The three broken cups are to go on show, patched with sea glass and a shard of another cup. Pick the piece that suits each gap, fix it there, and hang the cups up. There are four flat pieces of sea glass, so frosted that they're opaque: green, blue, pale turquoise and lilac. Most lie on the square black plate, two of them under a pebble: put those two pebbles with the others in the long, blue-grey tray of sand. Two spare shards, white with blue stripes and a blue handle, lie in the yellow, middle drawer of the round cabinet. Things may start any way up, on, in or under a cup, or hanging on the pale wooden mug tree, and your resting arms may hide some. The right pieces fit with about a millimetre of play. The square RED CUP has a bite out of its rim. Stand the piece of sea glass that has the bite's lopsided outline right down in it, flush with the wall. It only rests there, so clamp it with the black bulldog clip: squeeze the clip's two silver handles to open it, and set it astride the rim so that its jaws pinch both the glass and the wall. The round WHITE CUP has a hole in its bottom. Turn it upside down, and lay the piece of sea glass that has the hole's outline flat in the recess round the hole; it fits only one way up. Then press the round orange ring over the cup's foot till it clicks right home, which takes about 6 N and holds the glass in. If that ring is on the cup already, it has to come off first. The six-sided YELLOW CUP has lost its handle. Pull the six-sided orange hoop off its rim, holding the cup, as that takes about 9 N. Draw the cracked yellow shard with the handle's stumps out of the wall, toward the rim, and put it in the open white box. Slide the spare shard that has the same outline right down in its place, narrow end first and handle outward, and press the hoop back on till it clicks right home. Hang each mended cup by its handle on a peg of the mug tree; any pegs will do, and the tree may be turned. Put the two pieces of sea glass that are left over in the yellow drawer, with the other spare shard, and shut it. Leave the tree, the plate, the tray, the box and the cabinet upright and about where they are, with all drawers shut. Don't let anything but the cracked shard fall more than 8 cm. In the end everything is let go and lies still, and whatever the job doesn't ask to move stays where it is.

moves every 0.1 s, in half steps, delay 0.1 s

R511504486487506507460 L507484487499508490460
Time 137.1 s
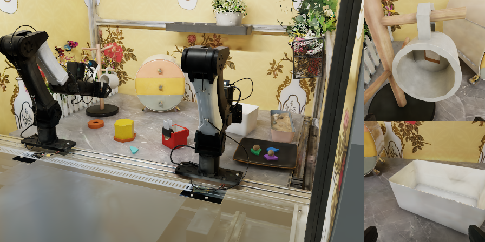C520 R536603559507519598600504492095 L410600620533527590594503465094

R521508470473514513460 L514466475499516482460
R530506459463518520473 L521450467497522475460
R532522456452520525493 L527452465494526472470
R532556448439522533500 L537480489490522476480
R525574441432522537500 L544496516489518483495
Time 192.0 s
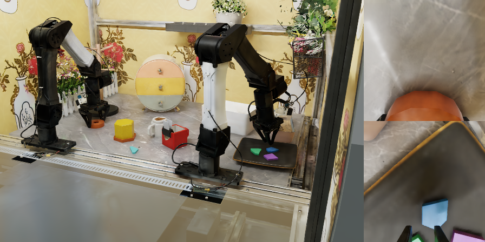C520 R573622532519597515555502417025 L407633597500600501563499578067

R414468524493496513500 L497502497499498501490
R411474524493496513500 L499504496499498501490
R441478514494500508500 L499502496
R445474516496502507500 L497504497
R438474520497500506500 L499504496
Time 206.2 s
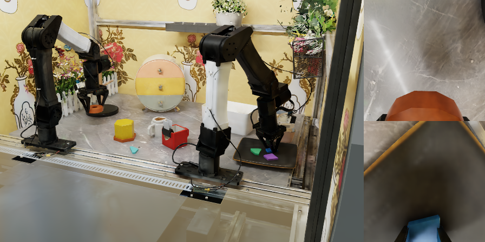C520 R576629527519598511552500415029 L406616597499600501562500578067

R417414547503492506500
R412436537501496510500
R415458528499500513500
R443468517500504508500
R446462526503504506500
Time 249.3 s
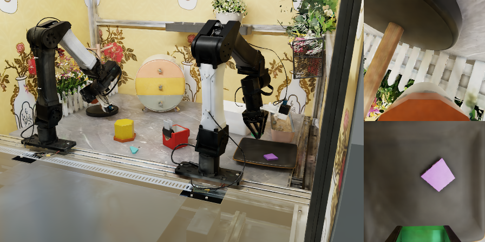C520 R566616524522597489459499409043 L394609627450551570436533431069

L501502504
hold
hold
R477496509506486492500 L500506500
R456492518510472484500 L500512500
R438488526514462477500 L500518500
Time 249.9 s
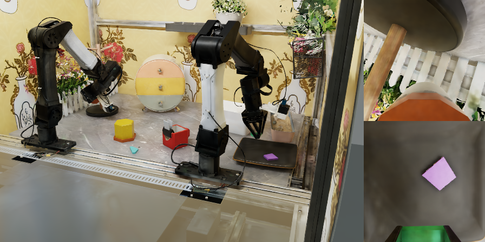C520 R562616525525596491465501406043 L394609628450551570436533431069

R441484528516460473500 L500522500
R446484528514460472500 L497520497
R448488527514462472500 L496516496
R448488527516464470500 L496512493
R449486528517464472500 L494512492
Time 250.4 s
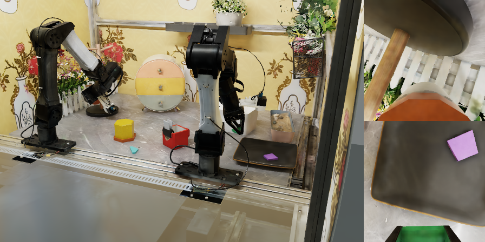C520 R548613531539591510499511401043 L395610629451550571436534431069

R451484530518464470500 L494514492496500501514
R451484530518466470500 L494514492496500501513
R449484531518466470500 L494514492496500501509
R449484531518466470500 L493516490
R451482533521466470500 L510500470493502499500
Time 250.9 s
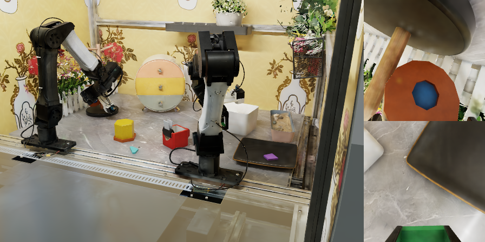C520 R534611537547582531532517407043 L394611628450550571436534431081

R451480533523466472500 L530484453493502496500
R453480533521468473500 L549472439489502483500
R456480533521468473500 L564462433486502472500
R469484525518476479500 L549464450487498470500
R466486525517474477500 L548474449480498463500
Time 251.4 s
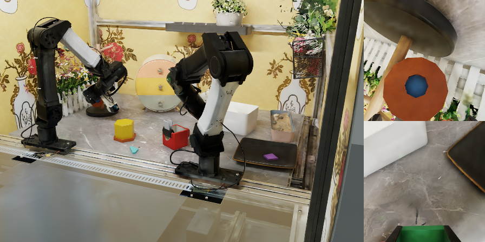C520 R522608543548571552558519421043 L402606621456556570437537431081

R459486530516468476500 L551486443473498459500
R445484535517460472500 L564484439469498452500
R441484537518458470500 L572480436467498448500
R439482538518458470500 L572480436465496448460
R438480540518458470500 L571482432462494451460
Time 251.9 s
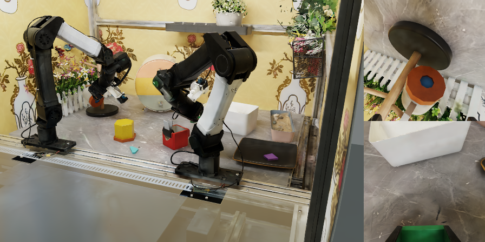C520 R511606548541560569579515440043 L413603614471574561448541425062

R436478541521458470500 L571482429458490452464
R434476541521456470500 L571482426456490453484
R431476541521456470500 L569484425453488456492
R429472542521454473500 L569490422450486459500
R426470542523454475500 L569492422448484462500
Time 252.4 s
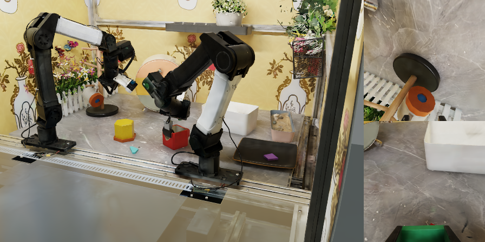C520 R498605554528548583594502467043 L425599605491590543464538415027

R425470541523454475500 L569490422446484463500
R418468543521450476500 L569484422445482465500
R414468541521448479500 L569482419445482465500
R412468540521446479500 L571480418443480469500
R408468538521446479500 L569480416442480470500
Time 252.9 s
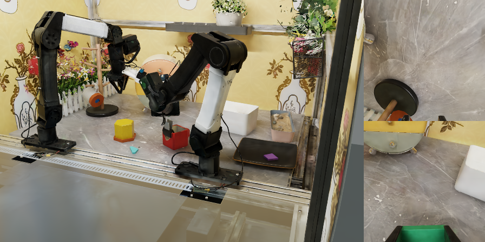C520 R484602562508536593599484497043 L439596596508598517481518404027

R407466537521444479500 L568476418441480475500
R405462535521444482500 L566476417441480475500
R429462526520456491500 L566472417438478477500
R451460518517470500500 L565472415438478480500
R469460514516484507500 L566468417436478482500
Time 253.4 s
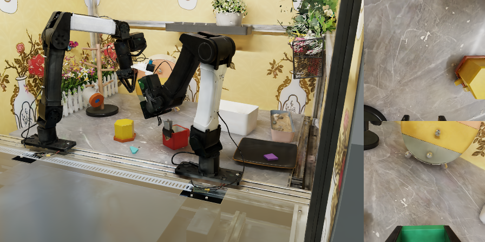C520 R473602565490533594594471520043 L450594589520598494493495400027

R479466510511490508500 L565466415436478485500
R483470509510492510500 L562466415438478486500
R483472509510494510500 L556468421441480489500
R487474507508496508500 L547472428448484490500
R492480506507498507500 L538480436458488492500
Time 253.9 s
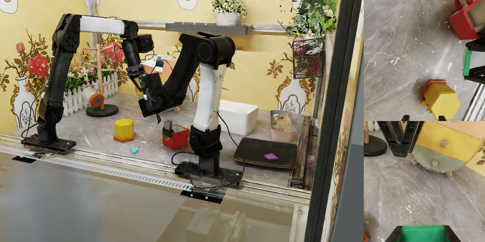C520 R471600566486529595593472523043 L460592581529591471504468405027

R496488504504498504500 L530488442466492494500
R500494503 L527492448472494494500
L524496453476496496500
L521502459477496497500
L520504460477498497500
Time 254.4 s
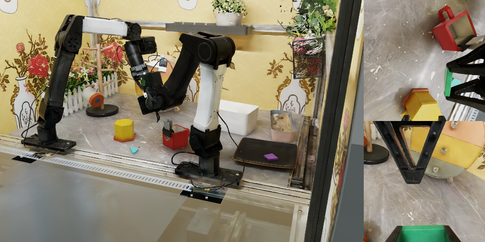C520 R470598567484527595594473523043 L464591576532588464508460409027

L520504460480498497500
L520502460480498497500
L516498465483498497500
L513494470483500497500
L508494472483500497500
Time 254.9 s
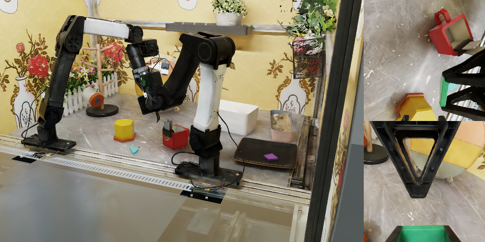C520 R470598567484527595594473523043 L466593574533586462509457410027

L507494473486500497500
L507492473486500497500
L507492473486500497500
L507492476487502499500
L503494480490502499500
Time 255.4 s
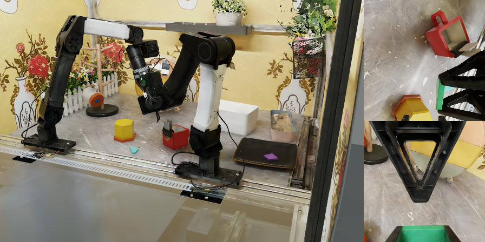C520 R470598567484527595594473523043 L467593572534584459509453412027

L500496489493500501500
L499496496
hold
hold
hold
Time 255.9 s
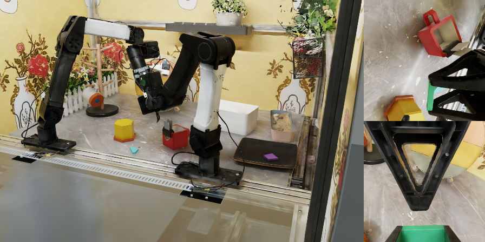C520 R470598567484527595594473523043 L467593570533583455509450414027

L501498504
L501498504
L501498504
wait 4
L501502493504500499500
L503504486506502497500
L506514480506502497500
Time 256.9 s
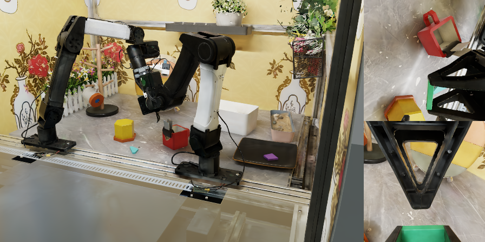C520 R470598567484527595594473523043 L467593570534583456509450414027

L506520480506502497500
L507516484507500496500
L508510492507498496500
L506504494508498494500
L506502494508500494500
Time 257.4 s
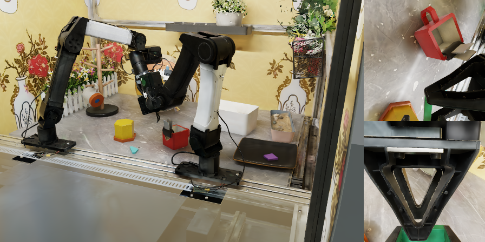C520 R470598567484527595594473523043 L469598567533583455508450414027

L503504494507500496500
L504506493507500496500
L501504493506500497500
L499500496506500497500
L499496499506500497500
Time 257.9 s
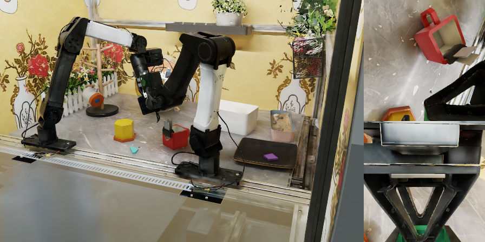C520 R470598567484527595594473523043 L470600565533583455508450414027

L496496499506500497500
L496496499506500497500
L494496497
L496492499
L497492500503500497473
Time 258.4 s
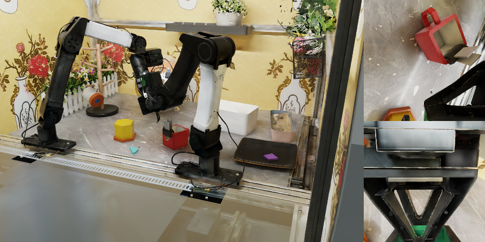C520 R470598567484527595594473523043 L470600565533584457508452413027

L499496501501500499473
L499502501500500500490
L500502500500500500494
L500502500500500500494
L500502500500500500494
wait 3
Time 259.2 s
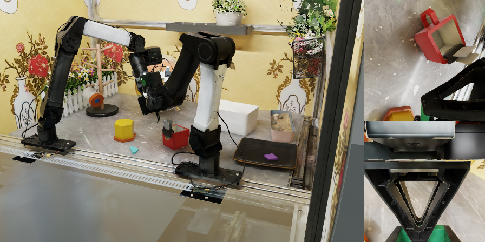C520 R470598567484527595593473523043 L470599565534584457507452412006

hold
R499498501500500500514
R499498501500500500514
R499498501500500500509
hold
hold
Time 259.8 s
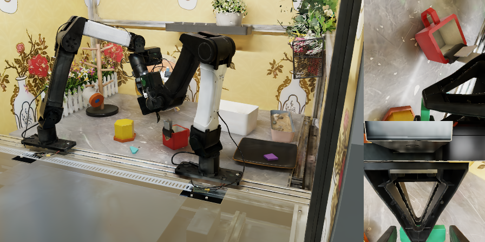C520 R470598567484528595593473523056 L470600565534584458508453412006

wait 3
R501492484
R504488467
R507484453
R508492443
R520512449480498494483 L492502511510510504494
R528524455463494489483 L483504523520518508494
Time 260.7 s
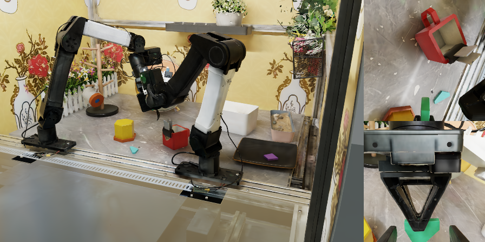C520 R472592559483527595593474525044 L469599566533585459507454411006

R534530458450490484490 L477506537530528513494
R527530459443484483500 L473512541533532516494
R524540453436482482500 L468524544534536520494
R523550446432478480500 L462532544535536524494
R525552441432478480500 L462530544535538524494
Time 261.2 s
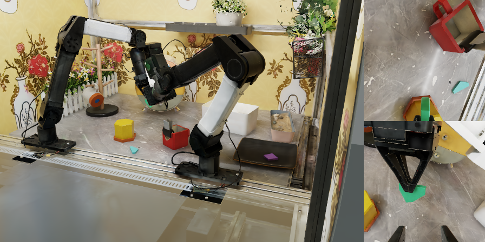C520 R477591555481550584590475535039 L466599572523593471495471404006

R525548438432478483500 L463526545537538523494
R524542436434476485500 L466524545537538523494
R523536435434476485500 L466524545538538524494
R521534436434474485500 L468522547538538524494
R521536434432474483500 L468522550538538524494
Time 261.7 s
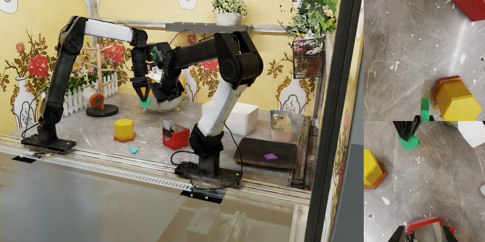C520 R483593549480577560585483549039 L460601579509599490477492403006

R523534432434474485500 L475518537527528518494
R521532431435474486500 L483516525517518514494
R514528441450478490500 L489514514507512510494
R504532450462482493500 L492514508504508507494
R500534460470484496500 L494514506501506507494
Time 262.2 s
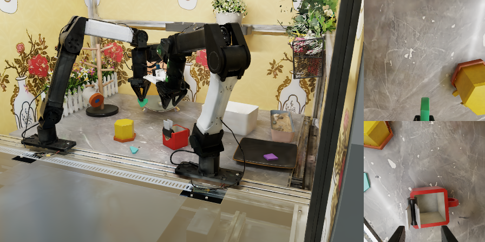C520 R488597541483593532579493561039 L458602584503600500466501406006

R497532472476488499500 L496514504501504507494
R497530480480490500500 L496512501500502506494
R494528483483492500500 L496512501
R494530483482492499500 L497510500
R496532482482492499500 L499506499
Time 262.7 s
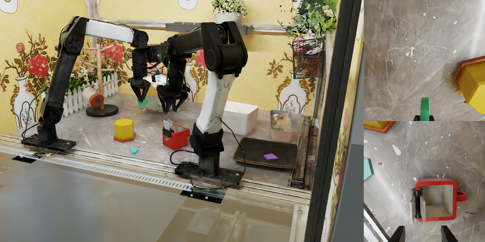C520 R488600540484595525577496564039 L457603584501600501465501406006

R496526482483494500500 L499504499
R497518483487496501500
R496516482487496501500
R497516483489496500500
R497516483489496500500
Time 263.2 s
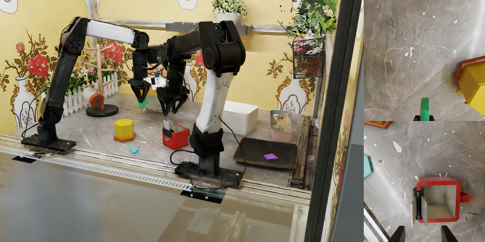C520 R488601540484596523576497565039 L457604584500600500465501406006

R497516483489496500500
R497514483490496501500
R500510486493498501500
R501508490
R501506493
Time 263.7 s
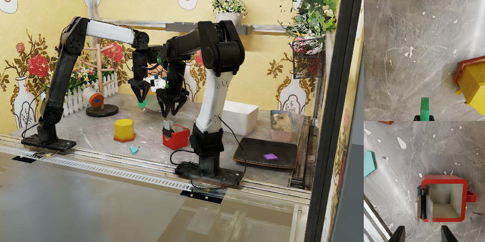C520 R487603538483597519575501566039 L457604584500600500465500406006

hold
hold
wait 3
R499510510
R496522518501504501500
R493534521
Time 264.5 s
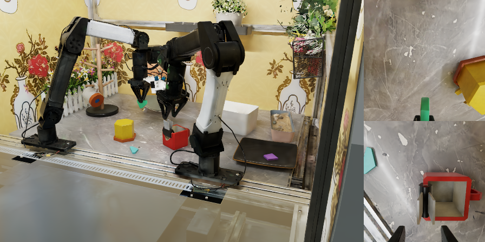C520 R488604538483597517575501566039 L457604584500600500465500406006

R489540523
R487534521
R487526521506502503500
R489512520506502503500
R490504516506502503500
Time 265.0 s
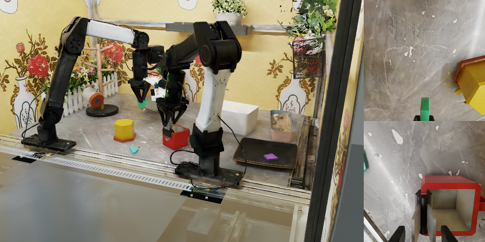C520 R487611539484597517576502566039 L457604584500600500465500406006

R493500513
R493500510
R494500508
R496502507
R496502507
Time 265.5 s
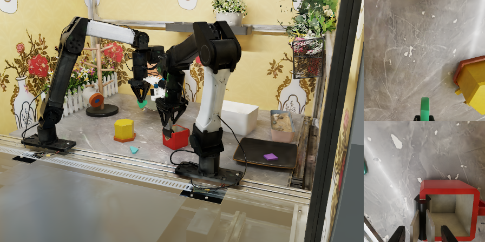C520 R487611540483597518576501565039 L457604584500600500465500406006

R499502504
R500502503500502500469
R500500500500500500469
R500500500500500500485
hold
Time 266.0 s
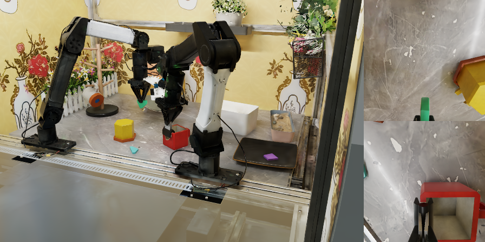C520 R486611541482597519576501565009 L457604584500600500465500406006

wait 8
R500494500
R500486500
R500480500
R500472500
R500458503
R499448504
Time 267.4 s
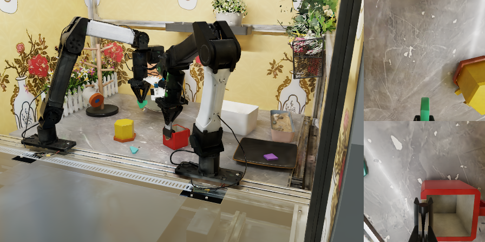C520 R487610541483597518576502565009 L457604584500600500465500406006

R499442504
R500442500
R521444496
R542448491
R569458493501498499500
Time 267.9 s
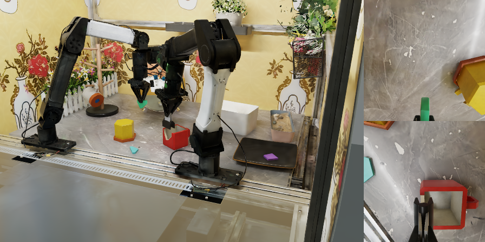C520 R489602542484597518577501563009 L457604584500600500465500406006

R581464496
R572470499500492500500
R566474510500488503500
R562474523501486504500
R558476530503486503500
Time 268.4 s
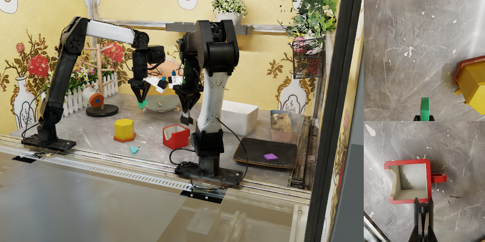C520 R506599543485597518580501560009 L457604584500600500465500406006

R550482535501486504500 L517498475500510500494
R542486540501486504500 L532498450500518500494
R544484547503488506500 L547498428500526500494
R528484537504488504500 L538496445500520500494
R528484540504488504500 L541496450501518499494
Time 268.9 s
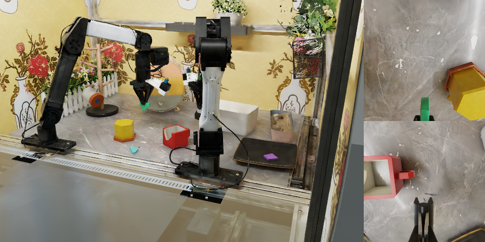C520 R518599552485597517579502561009 L462604574499600500454499411006

R531484545504488504500 L545492449501520499494
R541484558506492506500 L554490441501522499494
R528486542504492504500 L545492449501518499494
R510484521504492504500 L542494449501518499494
R496484507504492504500 L541494448500520500494
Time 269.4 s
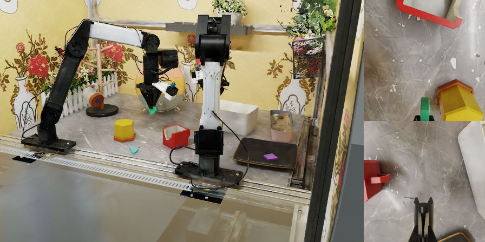C520 R525599559485597517578501563009 L470604562499600500442499419006

R494482506504494504500 L551492438501524499494
R494482506504496504500 L541494448501520499494
R494484506504496504500 L537498449501520501494
R496486504503496506500 L534500455501518501494
R497492500 L538500456501518499494
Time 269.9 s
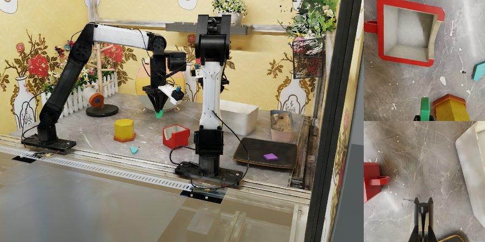C520 R524597561483597519577501564009 L478604552499600500432499426006

R499496499 L532502459500518500494
L525498466500516500494
L521504479501512499494
L514512486501510499494
L513514490501508499494
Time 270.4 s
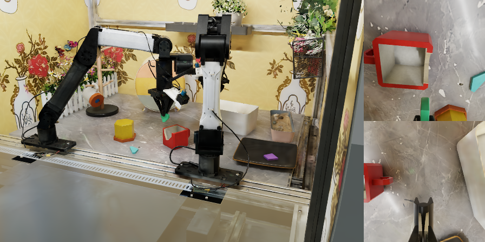C520 R524597560481596519576502565009 L482605545499600500427499432006

L513520493501508499494
L513524493501508501494
L514526492501508501494
L516526490501508499494
L514516494501506496494
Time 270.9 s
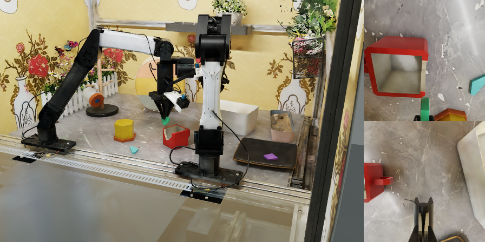C520 R524597560481596519576502565009 L483608543498600500425498434006

L513510499501504496494
L511504500
L511502500
L510502501
L510502501
